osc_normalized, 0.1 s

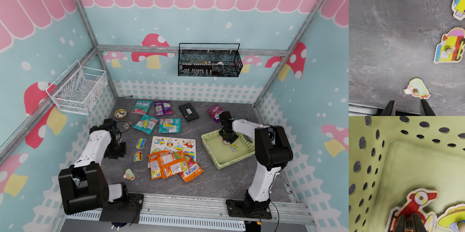R 389 -277 25, 24 -29 -93, -77 -64 0, 11. L 190 355 101, 0 0 -100, 26 -97 0, 28. Camera -117 55 833, 64 3 -77, 6 -100 1

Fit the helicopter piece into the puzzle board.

[-0.008, 0.006, 0.117, -0.001, 0.010, 0.008, 0.86, 0.000, 0.000, 0.000, 0.000, 0.000, 0.000, 0.40]
